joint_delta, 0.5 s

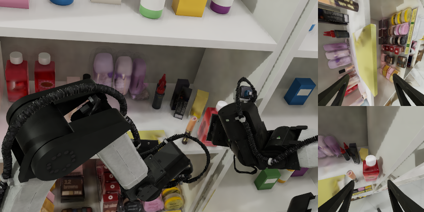R joints 45 62 27 -7 51 34, 279 -216 143, 88 -22 -43, -23 -97 2, 70. L joints -67 108 45 11 -41 46, 256 -4 27, 79 -16 -60, -60 5 -80, 94. Camera -250 209 703, 69 -30 -66, -22 -95 21

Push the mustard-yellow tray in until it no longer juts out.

R500500500500500500499 L523631516629487543500
